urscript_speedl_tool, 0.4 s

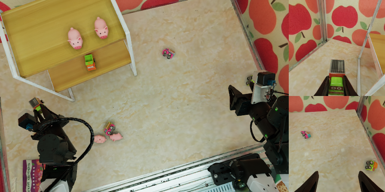R 318 588 138, -10 58 81, 99 0 13, 70. L -348 613 67, -63 20 75, 76 -3 65, 25. Camera 769, 0 98 19, 100 0 0

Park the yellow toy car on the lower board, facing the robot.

speedl(in_tool([0.000, 0.000, 0.000, 0.00, 0.00, 0.00]), a=5) # right
rq_move(67) # right
speedl(in_tool([0.071, 0.175, -0.104, -0.48, 0.06, 0.08]), a=5) # left
rq_move(200) # left
